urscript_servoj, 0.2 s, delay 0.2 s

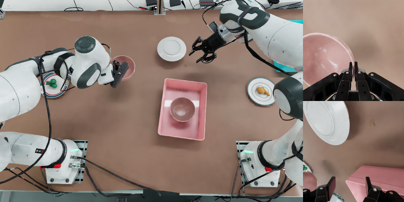R joints 64 23 -49 -117 67 111 3, 492 -182 181, -19 63 -75, -47 -73 -50, 56. L joints -7 -14 -32 -148 -9 144 88, 369 238 194, 13 -6 -99, -86 50 -14, 7. Camera -44 25 1046, 32 2 -95, 1 -100 -2
servoj([1.1218, 0.4100, -0.8499, -2.0343, 1.1677, 1.9435, 0.0535]) # right
rq_move(93) # right
servoj([-0.1182, -0.2452, -0.5508, -2.5886, -0.1512, 2.5161, 1.5326]) # left
rq_move(234) # left

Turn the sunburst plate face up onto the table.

servoj([0.8557, 0.6136, -0.7413, -1.8536, 1.3494, 1.7261, -0.3015]) # right
rq_move(94) # right
servoj([-0.2097, -0.2235, -0.6129, -2.5461, -0.1877, 2.5052, 1.5652]) # left
rq_move(255) # left
